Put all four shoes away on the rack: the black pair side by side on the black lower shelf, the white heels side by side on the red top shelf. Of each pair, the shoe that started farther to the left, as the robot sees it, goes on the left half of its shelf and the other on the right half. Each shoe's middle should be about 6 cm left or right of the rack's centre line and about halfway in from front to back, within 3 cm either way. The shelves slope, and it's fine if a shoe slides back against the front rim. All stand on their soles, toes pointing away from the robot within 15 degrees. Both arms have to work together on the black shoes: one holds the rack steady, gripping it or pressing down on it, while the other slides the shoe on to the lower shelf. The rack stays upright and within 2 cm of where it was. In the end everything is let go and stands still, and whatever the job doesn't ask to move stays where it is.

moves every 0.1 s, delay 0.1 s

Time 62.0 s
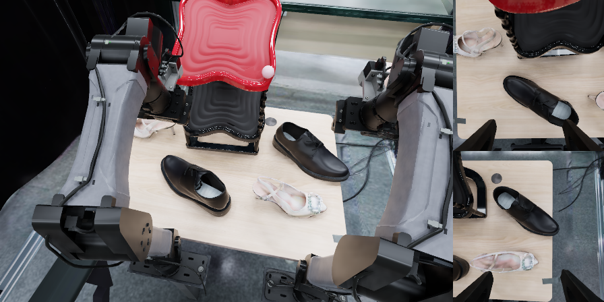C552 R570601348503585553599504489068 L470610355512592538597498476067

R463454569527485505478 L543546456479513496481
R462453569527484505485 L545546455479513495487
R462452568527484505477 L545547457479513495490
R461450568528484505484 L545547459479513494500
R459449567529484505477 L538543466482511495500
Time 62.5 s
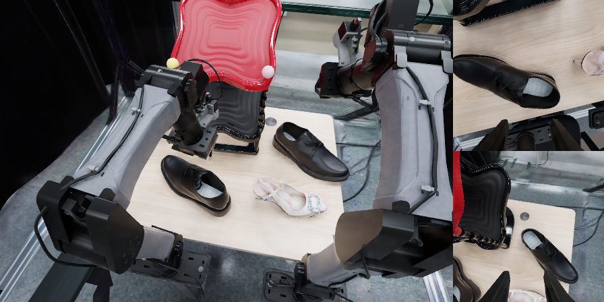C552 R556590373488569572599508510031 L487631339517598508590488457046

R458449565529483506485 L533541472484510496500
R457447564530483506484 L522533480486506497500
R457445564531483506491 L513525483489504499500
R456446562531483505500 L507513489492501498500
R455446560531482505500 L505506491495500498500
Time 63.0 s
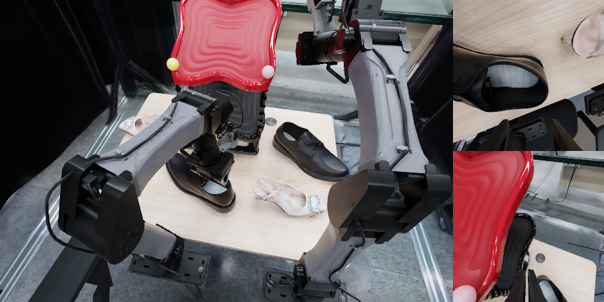C552 R542579397470546583595507530005 L494643333517598493585481450046

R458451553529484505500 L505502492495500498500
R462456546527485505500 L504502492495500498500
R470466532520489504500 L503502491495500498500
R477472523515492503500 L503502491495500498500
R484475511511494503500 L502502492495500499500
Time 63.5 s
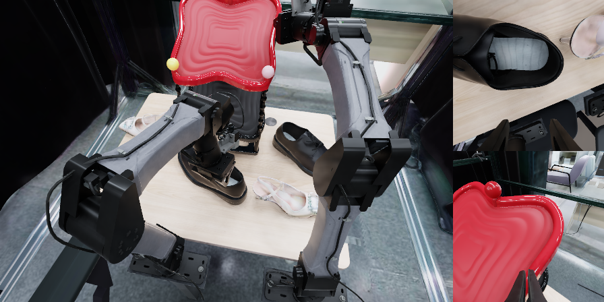C552 R531573415458527586590502543005 L495644333519598492584480450046

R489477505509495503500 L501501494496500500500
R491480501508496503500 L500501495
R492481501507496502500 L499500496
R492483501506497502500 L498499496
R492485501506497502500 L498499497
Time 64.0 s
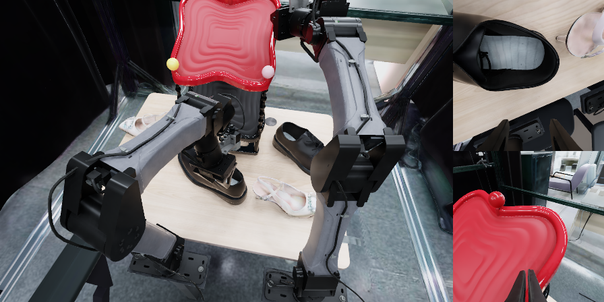C552 R530571416456524587589501545005 L496644332520597490584478451046

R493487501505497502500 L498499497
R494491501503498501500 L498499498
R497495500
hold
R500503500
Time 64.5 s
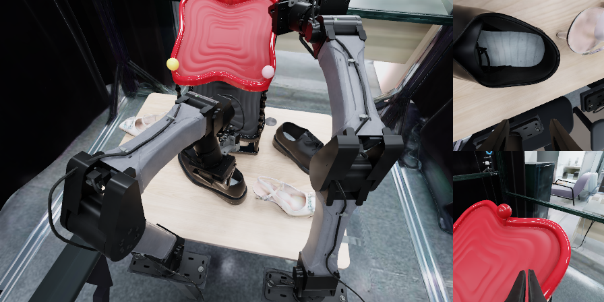C552 R528567416454519587588500547005 L495644331519597488584478451046

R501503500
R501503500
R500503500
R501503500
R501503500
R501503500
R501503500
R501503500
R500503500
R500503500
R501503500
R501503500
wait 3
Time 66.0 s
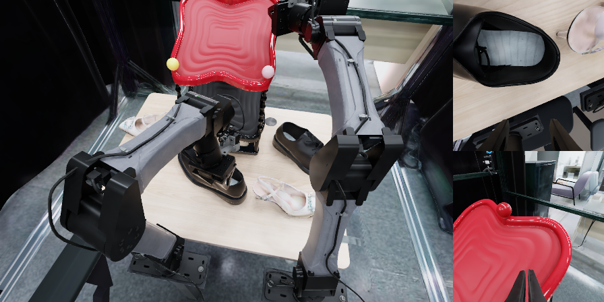C552 R528568416454519587588501547005 L496644331519597488584478451046

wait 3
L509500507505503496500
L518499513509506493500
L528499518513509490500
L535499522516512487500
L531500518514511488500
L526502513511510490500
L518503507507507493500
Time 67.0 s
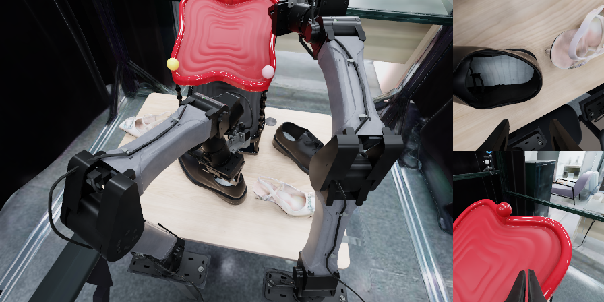C552 R528568416454519587588501547005 L503643335525597498578478441046

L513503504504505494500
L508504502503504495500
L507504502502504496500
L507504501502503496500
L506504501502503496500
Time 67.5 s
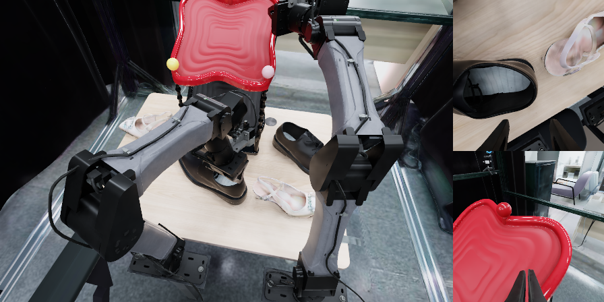C552 R528568416454519587588501547005 L505643336527596500576478439045

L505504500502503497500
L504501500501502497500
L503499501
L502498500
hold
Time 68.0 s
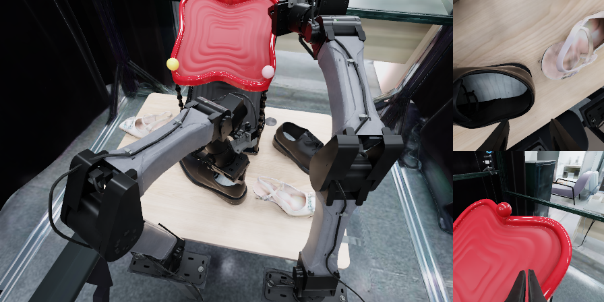C552 R528568416454519587588501547005 L507645337530595500574477437045

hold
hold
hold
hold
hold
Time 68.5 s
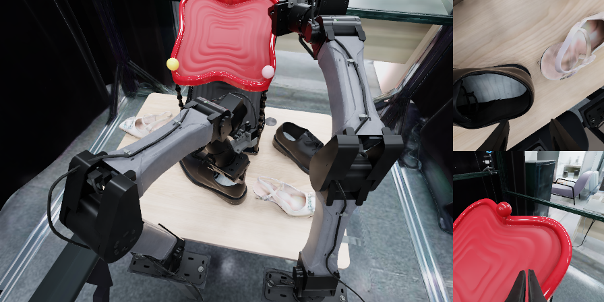C552 R528568416454520586588501547005 L507644336531595500574476437045

hold
R500498501502500500500 L502505503501500500500
R500498501504500500500 L506510506
R500502501504500500500 L510521507
R500499499506500500500 L513530508
R500493497509500500500 L513539506499499501500
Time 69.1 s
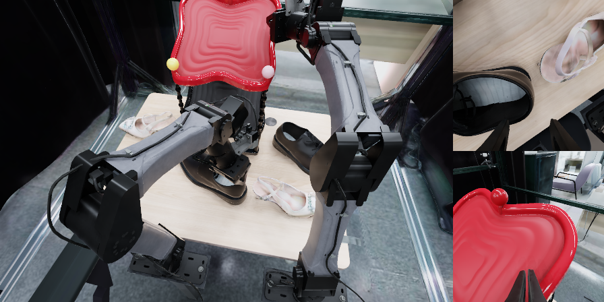C552 R528576417454524585588503547005 L508648336531595500572477435045

R500490496510500500500 L513542506499498502500
R501494498508500500500 L511535506499497502500
R501499500506500500500 L510529505500497501500
R501503500505500500500 L506521505500497501500
R501508501503500500500 L503517503499498502500
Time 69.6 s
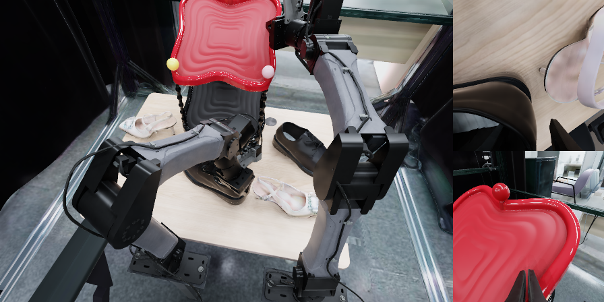C552 R528577416454519587588500547005 L511661336530595498572476435045

R501512501 L500512502498498503500
R501516502 L499510500498498504500
R501520502 L498509500498498503460
R501524503497500500500 L498508500498498503460
R501526503495500500500 L497508498497498503476
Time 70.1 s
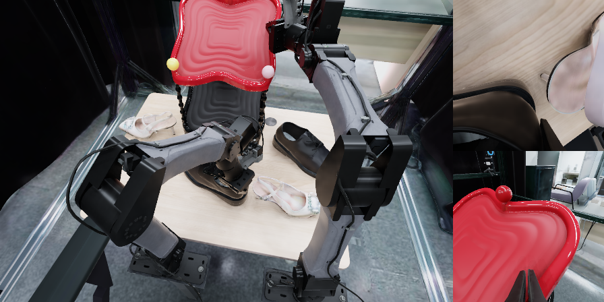C552 R528577415454513588588498547005 L513661336532595498571475434019

R501529504493500500500 L494509498497497505482
R501529504492500500500 L494509498497498505482
R501529504491500500500 L494509498497498505482
R501529504491500500500 L494509498497498505490
R501529504491500500500 L494509498497498505490
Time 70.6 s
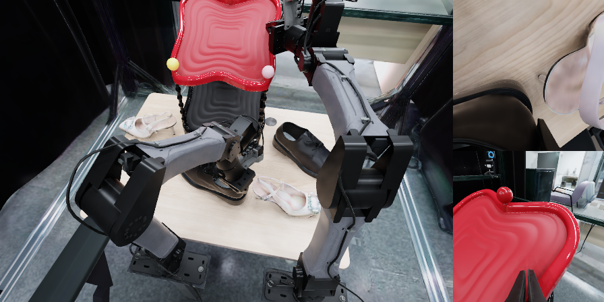C552 R528577415454512588588497547005 L513661336532595499571475434019

R501529504491500500500 L492506496497498505490
R501529504491500500500 L489504493496498506490
R501528504491500500500 L485496492496499506490
R500527504491500500500 L482489490496499506490
R500527504491500500500 L479481489497499505490
R500526504492500500500 L480475490498499504490
R501527504492500500500 L484473497
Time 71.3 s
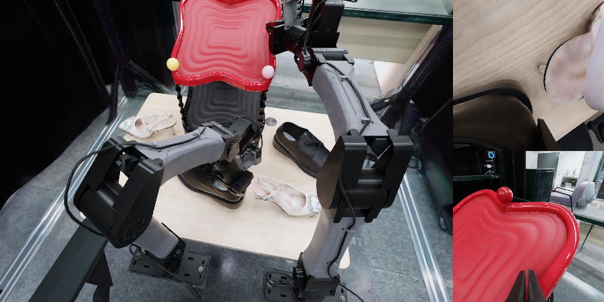C552 R528577415454512588588497547005 L509660332528596493573474436019

R501527504492500500500 L490471503504500500490
R500527504491500500500 L494471507505501499490
R500527504491500500500 L496471509506501498490
R500527504491500500500 L496472510506501498490
R500527504491500500500 L497475509506501498490
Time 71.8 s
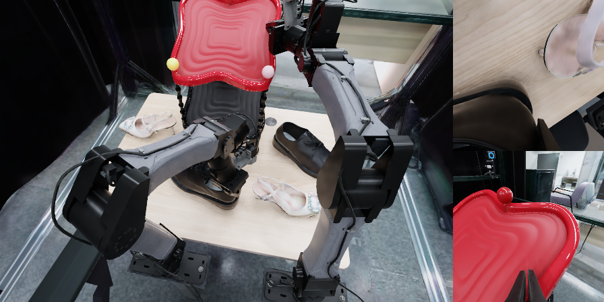C552 R528577415454512588588497547005 L506656331528596493573474437019

R500527504491500500500 L498476510506500498490
R500527504491500500500 L499476512507500497490
R501526504491500500500 L500475513508499497490
R501527504491500500500 L500477513508500497490
R500527504491500500500 L500479511507500498490
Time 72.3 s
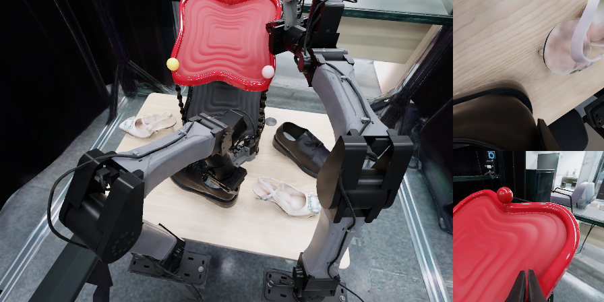C552 R528577415454512588588497547005 L506653331529596495573474437019

R500527504491500500500 L500481511506500498490
R500526503491500500500 L500482511506500499490
R500526503491500500500 L500482511506500498490
R500526504491500500500 L501482511506500498490
R500526504491500500500 L500485510506500499490
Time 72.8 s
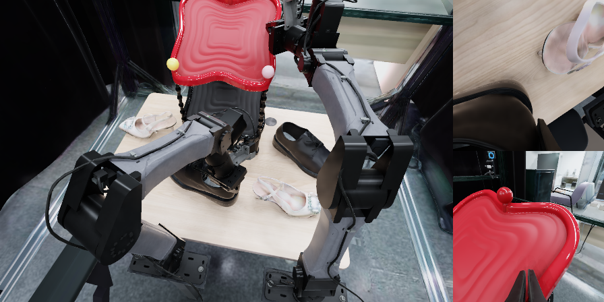C552 R528577415454512588588497547005 L506651333530595496573475437019

R501526504491500500500 L500490506505501500490
R501526504491500500500 L498497503
R500526503491500500500 L498500501
R500526503491500500500 L498501501
R500526503491500500500 L499501502
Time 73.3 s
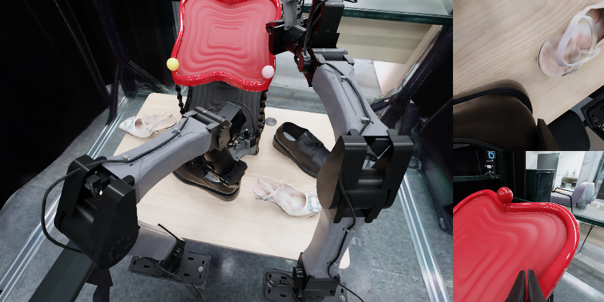C552 R528577415454512588588497547005 L506649333531595499572475436019

R500526504491500500500 L500501502
R500526503491500500500 L500500502
R500526504491500500500
R501526504491500500500
R500526503491500500500
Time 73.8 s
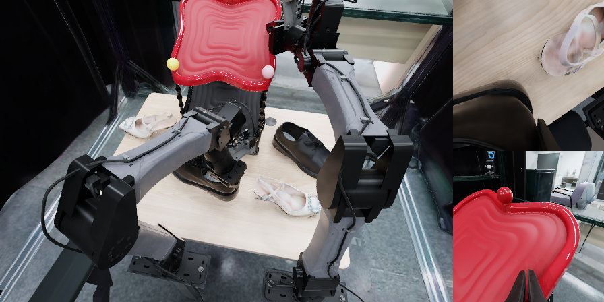C552 R528577415454512588588497547005 L506649334530595499573477435019

R500526504491500500500
R500526504491500500500 L500498495500503501490
R500526503491500500500 L499497491500506502490
R500526504491500500500 L500492484502511502490
R500526504491500500500 L501488479504515502490
R501526503491500500500 L503483476505519502490
R501526504491500500500 L503482476506522502490
